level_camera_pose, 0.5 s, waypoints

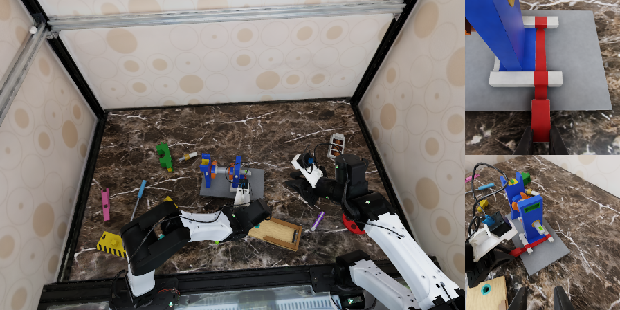R 177 728 381, -69 51 51, 60 0 80, 23. L 34 900 373, 8 72 69, 99 -2 -11, 15. Camera 927, 0 84 54, 100 0 0
R544682345431551551560500580023 L509725343508572569599498489015

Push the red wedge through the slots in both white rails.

R544682345432552552560499580024 L509725347507572569600500491000
